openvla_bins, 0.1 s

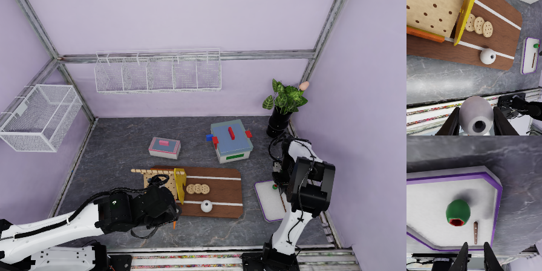R 341 242 888, 3 85 52, 100 -6 4, 19. L -98 259 700, 42 28 86, 86 -42 -29, 37. Camera 881, -1 -64 -77

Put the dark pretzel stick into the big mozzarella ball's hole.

128 129 129 128 128 128 51 128 128 128 128 128 128 0
